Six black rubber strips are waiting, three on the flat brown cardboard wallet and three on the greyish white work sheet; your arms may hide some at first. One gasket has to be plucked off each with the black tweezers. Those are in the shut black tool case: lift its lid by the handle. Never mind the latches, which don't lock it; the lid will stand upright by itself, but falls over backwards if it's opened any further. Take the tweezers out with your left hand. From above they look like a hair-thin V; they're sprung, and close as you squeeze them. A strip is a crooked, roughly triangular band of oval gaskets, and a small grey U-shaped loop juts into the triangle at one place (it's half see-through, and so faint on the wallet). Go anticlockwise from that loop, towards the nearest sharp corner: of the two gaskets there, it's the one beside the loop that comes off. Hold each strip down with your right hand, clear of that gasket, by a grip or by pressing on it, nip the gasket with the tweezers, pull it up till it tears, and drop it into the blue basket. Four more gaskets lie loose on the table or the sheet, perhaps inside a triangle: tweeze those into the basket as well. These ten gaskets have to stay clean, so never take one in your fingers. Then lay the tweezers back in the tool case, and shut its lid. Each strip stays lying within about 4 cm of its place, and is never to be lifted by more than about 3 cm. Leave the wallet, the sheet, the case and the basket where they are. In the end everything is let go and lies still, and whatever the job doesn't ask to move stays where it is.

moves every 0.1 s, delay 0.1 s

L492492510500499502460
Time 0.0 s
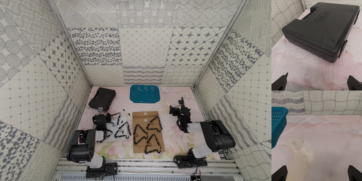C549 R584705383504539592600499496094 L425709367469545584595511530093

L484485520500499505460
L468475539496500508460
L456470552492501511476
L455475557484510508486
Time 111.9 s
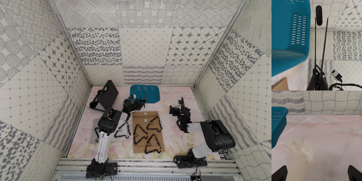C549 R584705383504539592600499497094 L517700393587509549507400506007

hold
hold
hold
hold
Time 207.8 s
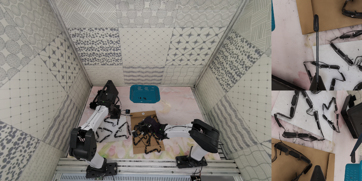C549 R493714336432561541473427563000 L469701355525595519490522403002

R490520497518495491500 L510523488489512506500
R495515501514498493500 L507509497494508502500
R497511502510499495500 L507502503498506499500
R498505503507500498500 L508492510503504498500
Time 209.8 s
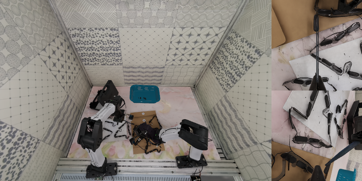C549 R491721335436560548462421548000 L472710351522598503477508403002

L499502498
L499502498
L499502498
L499502498
L499502498
R500501501499504500500 L500500500500501503500
R500501503499509501500 L501498502501503506500
R500502505500517502500 L504495505503507511500
R501501509501525504500 L505492508504510515500
R501499512502529505500 L505491511505511518500
R501494515504532508500 L502496510504510520500
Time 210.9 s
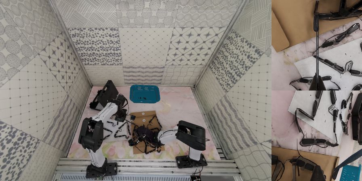C549 R491725334445561557468422553000 L476705352515599507468512406002

R503494515504528508500 L498505506500508519500
R505498513504524506500 L495511503498506517500
R506500512503517504500 L492513502497503514500
R503499510502512503500 L492513501497502511500
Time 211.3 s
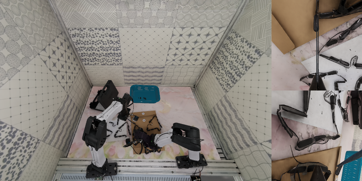C549 R492727336457558569482419556000 L478706353503600508459508409002

R500495508502508503500 L493509502498501508500
R498494507501505503500 L495507503498501506500
R497494506501504502500 L496505503499501505500
R497494506501503502500 L496505503499500505500
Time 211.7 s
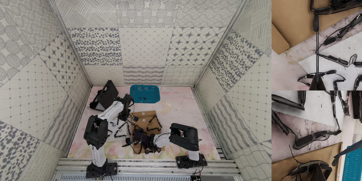C549 R493727337459557571484419556000 L477707353500600507458506409002

R497494506501503502500 L496506502498500505500
R497494505501503502500 L497506502498500504500
R498495504501503502500 L497505501499500504500
R500497503 L498503500
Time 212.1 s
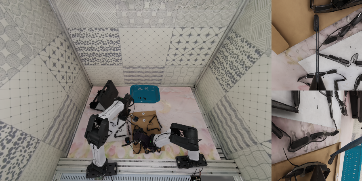C549 R492726338459556573487418556000 L476709354497600506458504409002

R501500502
hold
hold
hold
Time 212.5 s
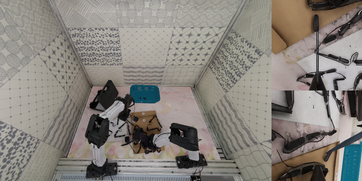C549 R492726338460555573488418556000 L476709354495600506458503409002

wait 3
L500501500499500499500
L502501499
L505501498499501499500
L506501497499502499500
L508500496
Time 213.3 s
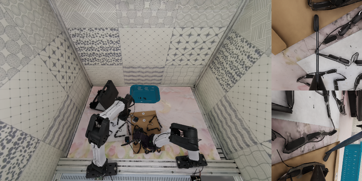C549 R492726338460555573488418556000 L477709354495600506457503410002

L508500496499503499500
L508500496
L507500496500502499500
L507500496499502499500
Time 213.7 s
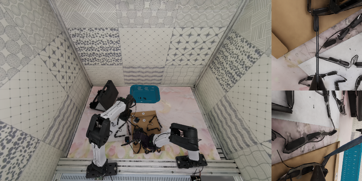C549 R492726338460555573488418556000 L479709353495600506455503411002

L505500496
L503500497
L502501498
L501500498
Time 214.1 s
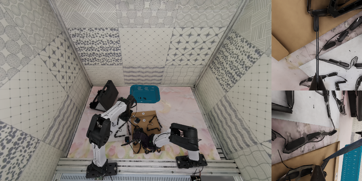C549 R492726338460555573488418556000 L480709352496600506454503411002

L501501498
L501500498
L501500498
L501501498
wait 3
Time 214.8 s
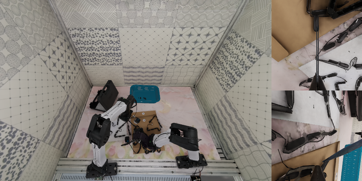C549 R492726338460555573488418556000 L480709352496600505454503411002

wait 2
L499502500
L498504500499499501500
L497505500
L496507500499498501500
L496505500
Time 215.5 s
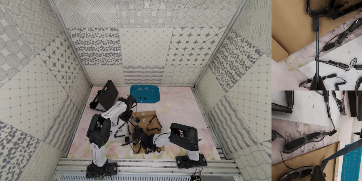C549 R492726338460555573488418556000 L480710352496600504454502411002

L496505500
L497504501
L498504501
L498503501
L498503501
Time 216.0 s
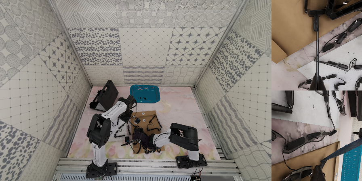C549 R492726338460555573488418556000 L480710352496600504454502411002

L498503501
L498503501
L498502501
L498502501
L499502501
hold
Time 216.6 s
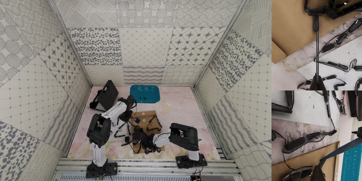C549 R492726338460555573488418556000 L480711352496600504455501411002

hold
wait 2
R501501499500499499500 L501500500
R502501498 L503500499
R502502498499500498500 L504500499500499501500
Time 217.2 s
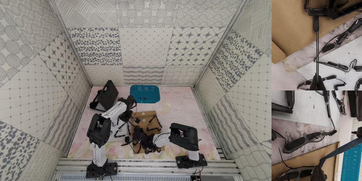C549 R492726338460555573487418555000 L480711352496600504455501411002

R503503497499500497500 L505500498
R504504497499500497500 L506500498500498501500
R504503497 L508499498
R504503497500500497500 L509499497
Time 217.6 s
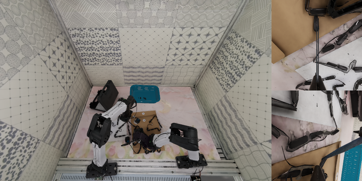C549 R493727338461557573486418556000 L480711351495600503458501409002

R505503496500500497500 L511499497501499500500
R504503496 L511499497
R504502496 L511499497
R503502497 L508499498
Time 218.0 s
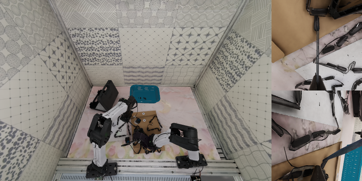C549 R493727337461557572485419556000 L481711351494600504459501409002

R504502498 L506499498
R504501498 L506498498
R504501498 L505498498
R503501498 L502498499
